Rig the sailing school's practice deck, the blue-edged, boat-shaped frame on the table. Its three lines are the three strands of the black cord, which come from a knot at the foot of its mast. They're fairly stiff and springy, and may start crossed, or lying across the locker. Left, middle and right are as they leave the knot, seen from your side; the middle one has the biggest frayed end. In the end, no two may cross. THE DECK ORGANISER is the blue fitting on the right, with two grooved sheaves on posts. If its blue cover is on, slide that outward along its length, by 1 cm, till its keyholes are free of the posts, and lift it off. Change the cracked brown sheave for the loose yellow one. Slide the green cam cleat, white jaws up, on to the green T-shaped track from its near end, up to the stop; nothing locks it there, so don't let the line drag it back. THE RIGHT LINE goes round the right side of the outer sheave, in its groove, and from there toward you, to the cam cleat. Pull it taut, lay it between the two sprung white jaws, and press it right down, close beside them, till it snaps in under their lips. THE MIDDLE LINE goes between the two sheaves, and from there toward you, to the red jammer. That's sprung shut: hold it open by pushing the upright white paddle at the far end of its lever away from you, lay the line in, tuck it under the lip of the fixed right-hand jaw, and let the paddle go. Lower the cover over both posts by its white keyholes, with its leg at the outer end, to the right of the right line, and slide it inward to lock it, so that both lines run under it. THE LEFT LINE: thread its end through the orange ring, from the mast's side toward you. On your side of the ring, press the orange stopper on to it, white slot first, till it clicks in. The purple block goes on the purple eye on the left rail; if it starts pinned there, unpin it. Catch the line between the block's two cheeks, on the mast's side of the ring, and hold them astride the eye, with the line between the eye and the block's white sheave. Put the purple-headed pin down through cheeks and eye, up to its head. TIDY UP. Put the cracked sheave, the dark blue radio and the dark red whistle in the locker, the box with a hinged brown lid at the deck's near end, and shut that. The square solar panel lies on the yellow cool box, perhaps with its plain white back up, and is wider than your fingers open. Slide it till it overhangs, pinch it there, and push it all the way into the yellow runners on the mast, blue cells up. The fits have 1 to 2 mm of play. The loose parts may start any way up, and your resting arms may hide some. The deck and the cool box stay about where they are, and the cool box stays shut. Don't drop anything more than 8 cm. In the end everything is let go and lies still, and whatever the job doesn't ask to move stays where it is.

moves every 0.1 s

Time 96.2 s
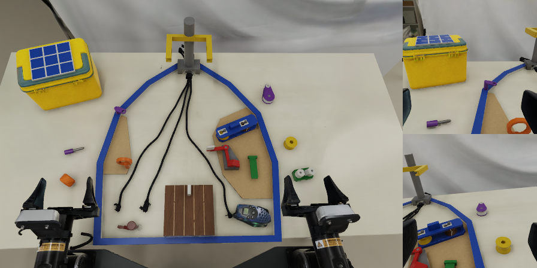C565 R570661298492511599599514507099 L426664297495509599600504505100

R496492505492498498493
R491483510485496497493
R487476517480494495489
R486475522478493494492
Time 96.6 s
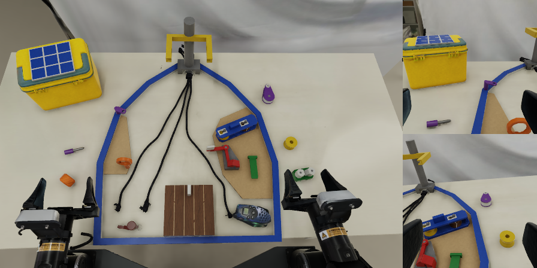C565 R568657300489524596599513508089 L426664297495509599600504505100

R485481528477493493489
R484485531477493492492
R483491535477492492489
R482494537477492492492
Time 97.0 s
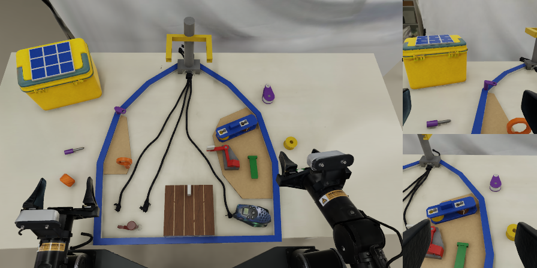C565 R562650310484549586599508514075 L426664297495509599600504505100

R488498526484494494500
R487502526485494495492
R484505529484494495493
R486504526486495496500
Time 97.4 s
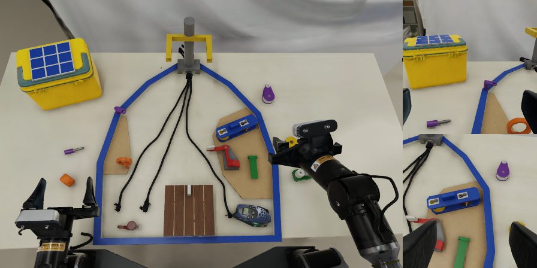C565 R557651321483568572598504519064 L426664297495509599600504505100

R485508527486494495492
R484513530484494494492
R485511528486494495500
R484515527486494494493
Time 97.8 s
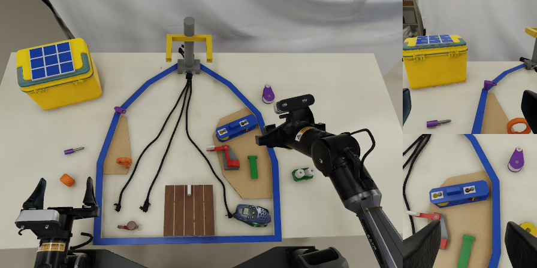C565 R552655329483579559597503524057 L426664297495509599600504505100

R483520528486493494493
R484520527486494494500
R484524526486494494500
R484527524486493494500
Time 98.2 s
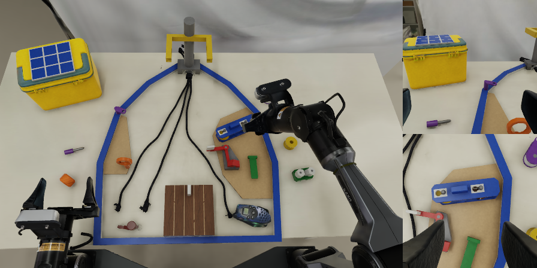C565 R546661338484588545596502529050 L426664297495509599600504505100

R484529524486493494500
R485532522486493493500
R484534520486493494500
R485534518486494494500
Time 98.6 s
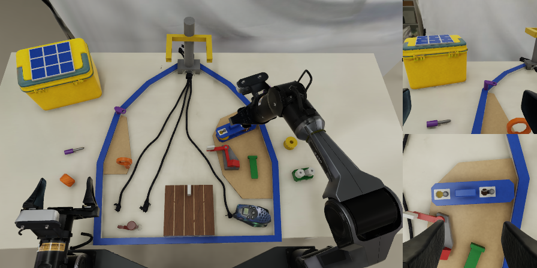C565 R540674347488595528593502536050 L426664297495509599600504505100

R490525513490495495500
R493522508492496496500
R494519506494496496500
R495519506494496496500
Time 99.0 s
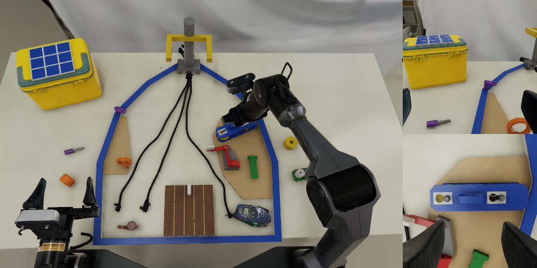C565 R536682349491598518592502539050 L426664297495509599600504505100

R496517505495496497500
R498514504496497497500
R498511503497497498500
R498509503497498498500
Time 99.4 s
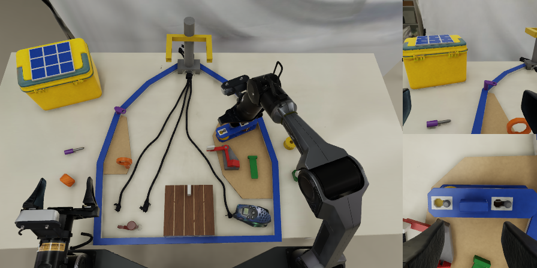C565 R535686351492599514591502541050 L426664297495509599600504505100

R498508503497498498500
R498508502497498498500
R498508502497498498500
R499505501498498498500
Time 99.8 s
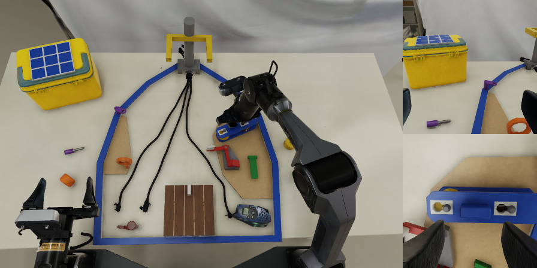C565 R534689352493599511591502541050 L426664297495509599600504505100

R500502501
hold
hold
hold
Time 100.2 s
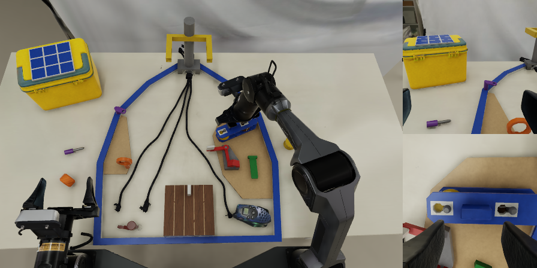C565 R534690352493599511591502542050 L426664297495509599600504505100

hold
hold
hold
hold
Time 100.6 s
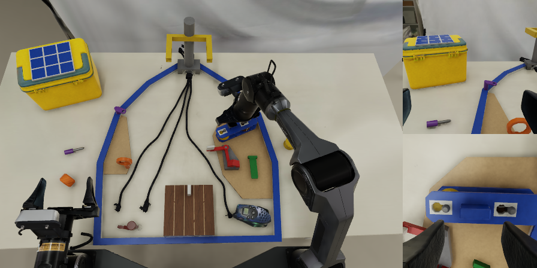C565 R534690352494599510590501543050 L426664297495509599600504505100

hold
hold
R500510502500499500492
R500520504500499500492
R500525504500499500494
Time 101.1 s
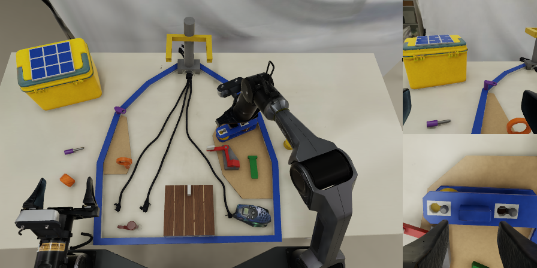C565 R535693352495599509590501544042 L426664297495509599600504505100

R500525503
R499521503
R499518502
R502512503
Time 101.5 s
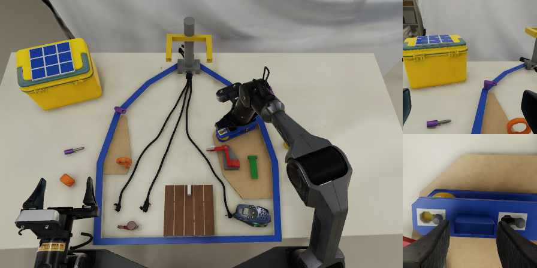C565 R535699352495599509590501544041 L426664297495509599600504505100

R505507504
R508503505
R511502506
R509502506
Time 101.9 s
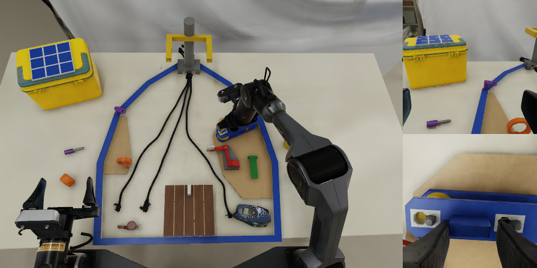C565 R536700353495599509589501545041 L426664297495509599600504505100

R508502506
R509502506
R508501506
R506500505
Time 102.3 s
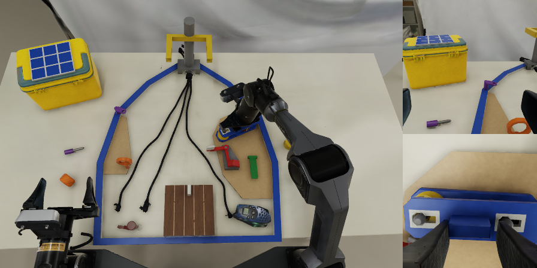C565 R538700353495600508589500545041 L426664297495509599600504505100

R503500504
R499500503
R496500502
R496500502502501502492
R497500502502501502492
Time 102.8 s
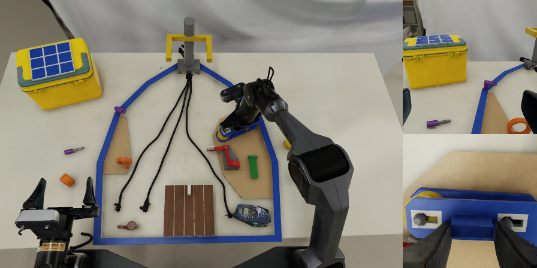C565 R538700354495600508589500545037 L426664297495509599600504505100

R497500502502501501485
R498500502501501501485
R498500501501501501485
R498500501501501501492
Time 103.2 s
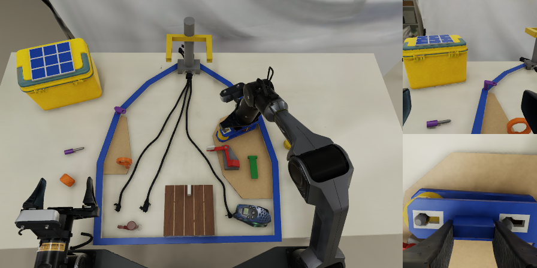C565 R538700354495599509589500545033 L426664297495509599600504505100

R499500501501501501492
R499500501501501501492
hold
hold
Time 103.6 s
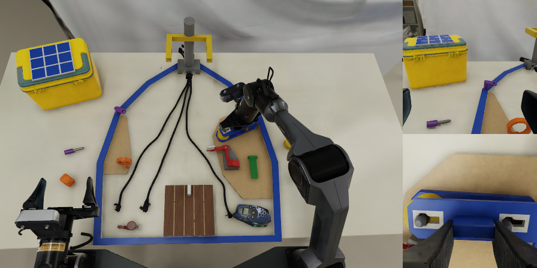C565 R538700354495599509589500545033 L426664297495509599600504505100

hold
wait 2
R499498500
R499495500
R499491500
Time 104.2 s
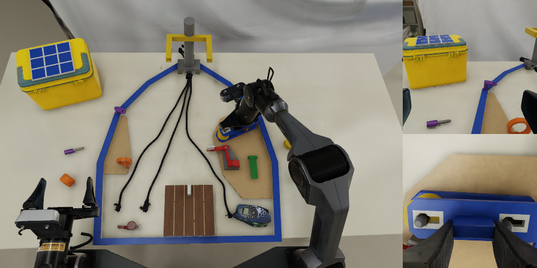C565 R538700354495599510589500545033 L426664297495509599600504505100

R499488500
R500484500
R500485500
R499486500
R499486501
R499486501
R499486501
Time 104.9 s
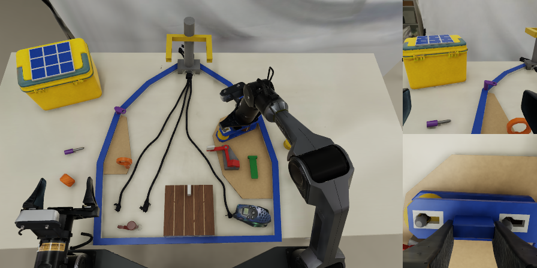C565 R538700354495599510590500545033 L426664297495509599600504505100

R499486501
R499487501
R500490502
hold
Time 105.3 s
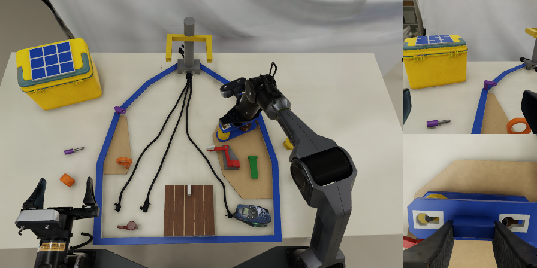C565 R537695355494599511590501545033 L426664297495509599600504505100

R502506498
R502507498
R502507498
R502506498
R502506498
R502505499
R501503499
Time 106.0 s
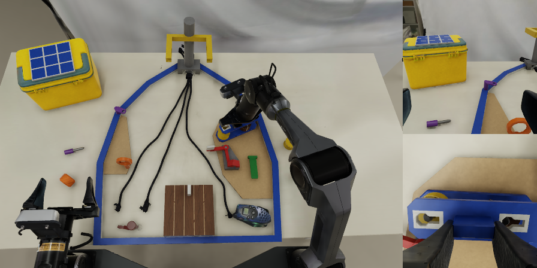C565 R537696354494599510590501544033 L426664297495509599600504505100

hold
hold
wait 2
R506482506502500500490
R512464511504500500490
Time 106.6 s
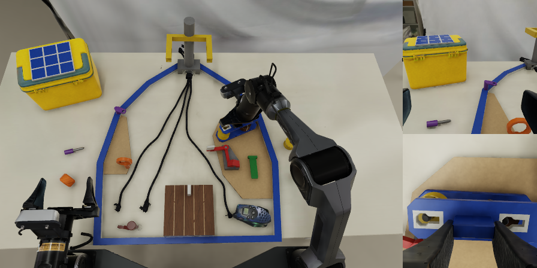C565 R538695355494599510590501544033 L426664297495509599600504505100

R523465519505500499490
R532473523505500498490
R536484524504499497490
R539493524503499496490
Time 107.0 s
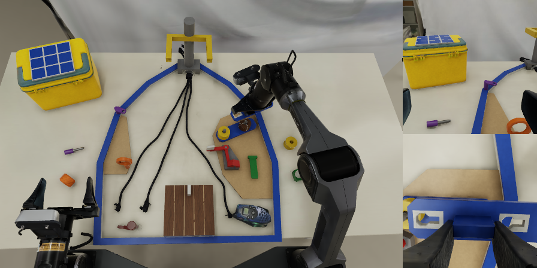C565 R546687361494599515590499544033 L426664297495509599600504505100

R540499522502499495490
R540501521502499495490
R541502520502499495490
R542502519502499495490
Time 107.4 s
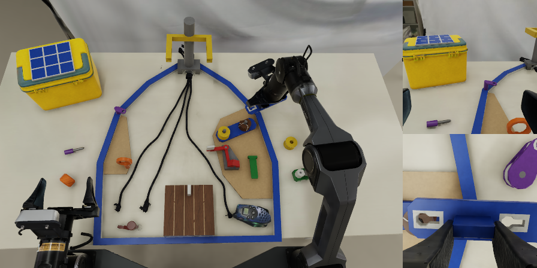C565 R560689369499599517590494544033 L426664297495509599600504505100

R541502518502499496490
R542503516502499496490
R543504515502499495490
R543504515502499495490
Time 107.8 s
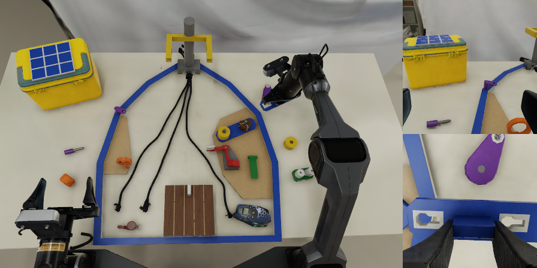C565 R573692374502598518589490544033 L426664297495509599600504505100

R543506514502499495490
R543507514501499495490
R541508513501499495490
R529504510502499496490
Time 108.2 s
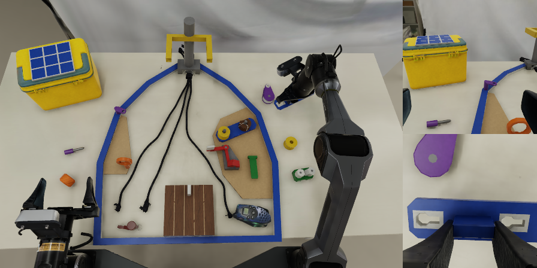C565 R585695378505598518589487544033 L426664297495509599600504505100

R519509505501499497490
R511513505500499498490
R509516505
R508517504
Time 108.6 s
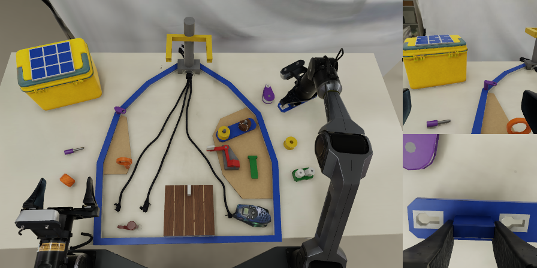C565 R590700378507598516589487544033 L426664297495509599600504505100

R508512505
R507509504501500498490
R506508504
R505508503
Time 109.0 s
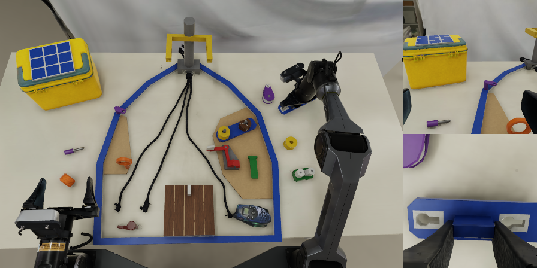C565 R591704379507598516589486544033 L426664297495509599600504505100

R504507503
R503505503
R503504503
R503504503
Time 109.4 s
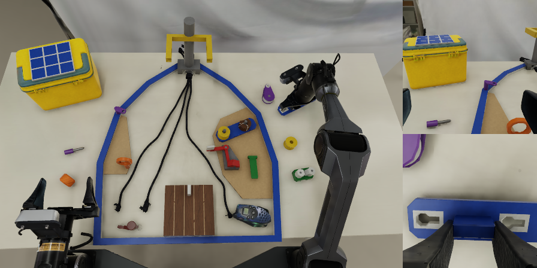C565 R591706379508598516589486544033 L426664297495509599600504505100

R502502502501500499516
R503501502501500499516
R502500502501500499511
R502500502
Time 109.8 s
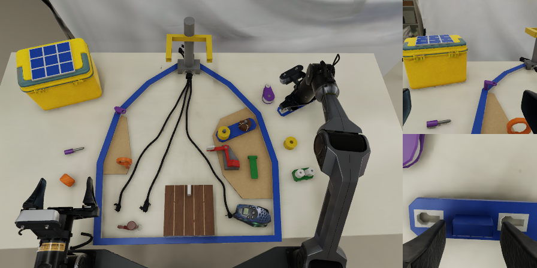C565 R591707379508598516589486544048 L426664297495509599600504505100

R502500502
R502500502
R502500502
hold
hold
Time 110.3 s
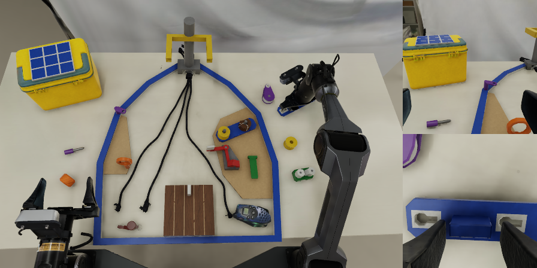C565 R592707379508598516588485544048 L426664297495509599600504505100

hold
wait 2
R486484497500501501500
R472470494500502502500
R459469491500503502500
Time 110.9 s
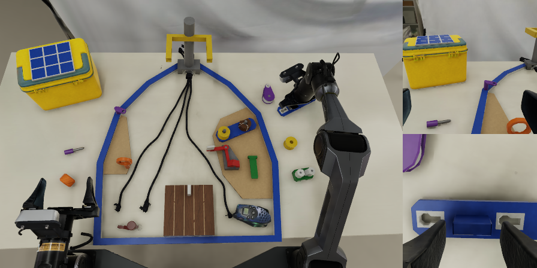C565 R591705379508598517589485543048 L426664297495509599600504505100

R451474489499503503500
R448483488499503503500
R463492488498502503500
R465493486497503503500
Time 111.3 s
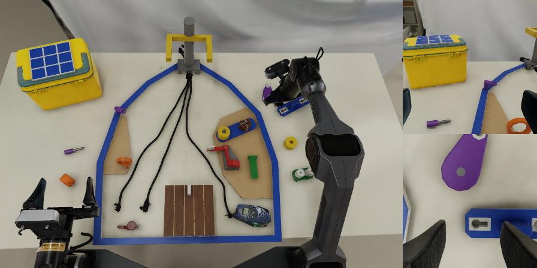C565 R576698377507598518590486541048 L426664297495509599600504505100

R463492485497504503500
R455491483498504503500
R464492485498503503500
R463493484498503503500
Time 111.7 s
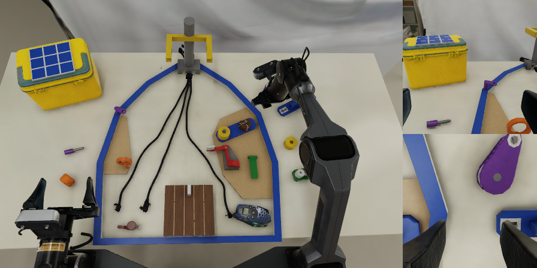C565 R565697374506598517592488538048 L426664297495509599600504505100

R462493481497504503500
R457492478497504503500
R466493482498503503500
R466493480498503503496
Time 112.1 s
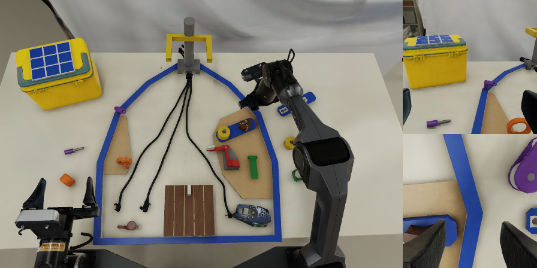C565 R554695370504599517593490535047 L426664297495509599600504505100

R464493477497504503500
R459493474497505503500
R467494479497503502500
R467494477497503502500
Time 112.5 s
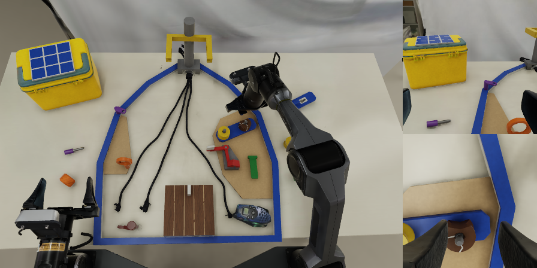C565 R545694365503599516595491531045 L426664297495509599600504505100

R466494473497504502500
R462494469497505503500
R470494475497503502500
R470495474497503502500
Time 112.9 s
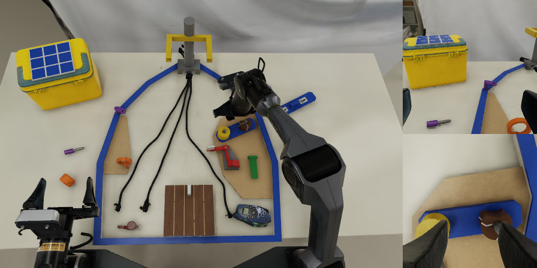C565 R535693358503599515596493528045 L426664297495509599600504505100

R469495470497504502500
R465494465496505503500
R473495472497504502500
R473495470497504502500
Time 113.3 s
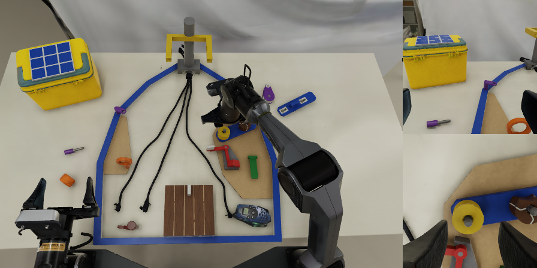C565 R527692352502599514597495525045 L426664297495509599600504505100

R473495466496504502500
R468495461496505502500
R475496469497503502500
R476496467497504501495
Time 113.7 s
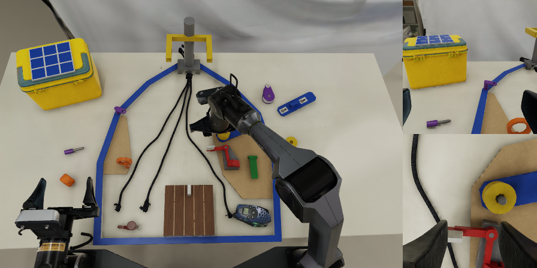C565 R518691343501599513598496521045 L426664297495509599600504505100

R477496464496504501495
R473495458496505501500
R480496467497504501500
R481496464497504501500
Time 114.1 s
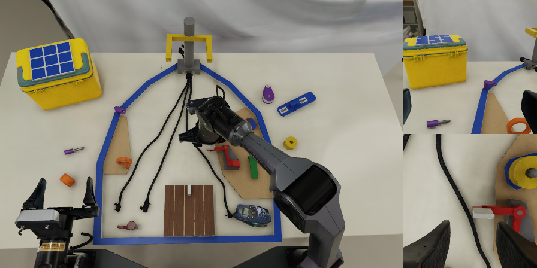C565 R511690334500599512598498518040 L426664297495509599600504505100

R482496461496505501500
R478496455496505501500
R484496465496504501500
R486497463496504501500
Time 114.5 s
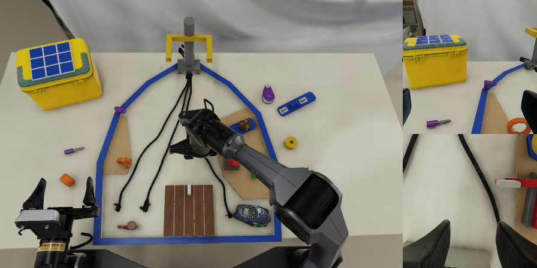C565 R505689323500599511599499513040 L426664297495509599600504505100

R487497459496505500500
R485497455496505500500
R488497462497504500500
R492499466497503500500
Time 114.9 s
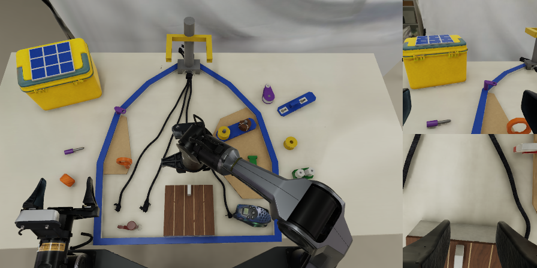C565 R501689313500600510600500509040 L426664297495509599600504505100

R496500470497504499500
R496501472497503499500
R496500474497503499500
R497500477497502500500
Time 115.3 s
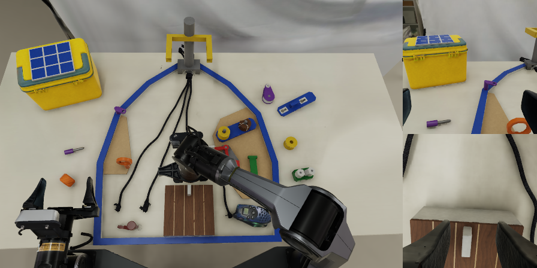C565 R499689307501600508600499506040 L426664297495509599600504505100

R498499480497502500500
R498499482497502500500
R498499483
R498500482
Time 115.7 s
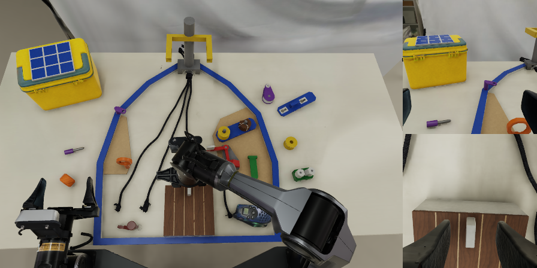C565 R499689303501600508600499504040 L426664297495509599600504505100

R499500482
R500499485
R500498489
R500498491
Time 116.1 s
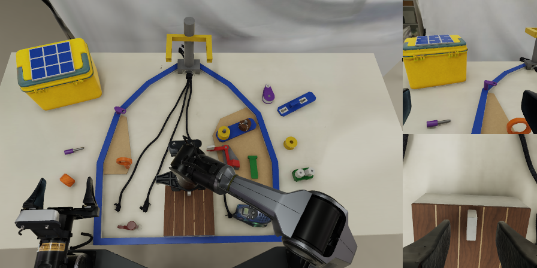C565 R498689301501600507600498504040 L426664297495509599600504505100

R501498492
R500498491
R501499491
R501499493
R501500496
R501500498
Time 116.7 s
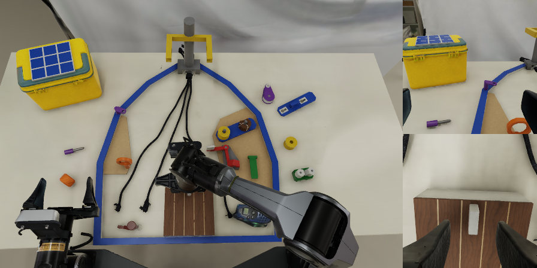C565 R498689300500600506600499504040 L426664297495509599600504505099

hold
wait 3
R500507500500500499495
R499512501500500500495
R499516502500500500495
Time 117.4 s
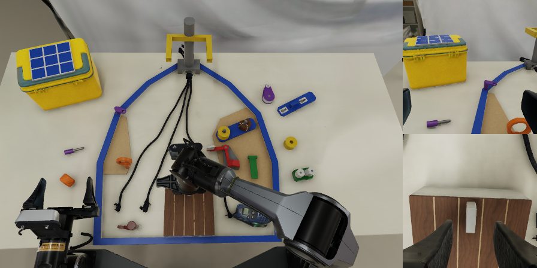C565 R499690299501600506600498504036 L426664297495509599600504505099

R498514503
R497514504500500500492
R497513505501500500493
R497514505
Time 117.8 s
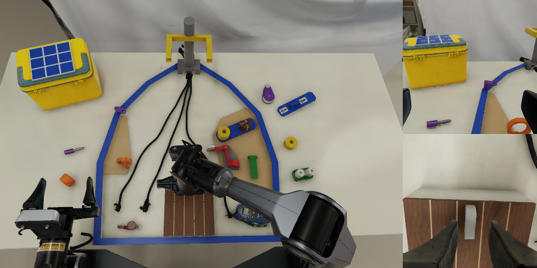C565 R499693299502600505600498504027 L426664297495509599600504505099

R497514504
R497514504
R497513504
R497511504
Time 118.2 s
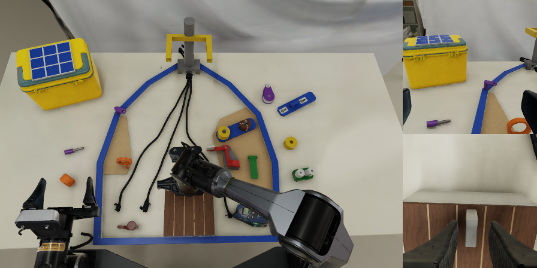C565 R499696299502600505600498503027 L426664297495509599600504505099

R497508504
R497506504
R498505503
R497505503500499501495
R497505504500499501495
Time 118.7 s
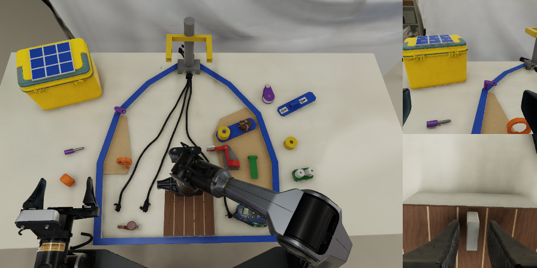C565 R499697299502600505600498503023 L426664297495509599600504505099

R498504503500499500490
R499502503501500500490
R499500502501500501491
R499499502500500501493
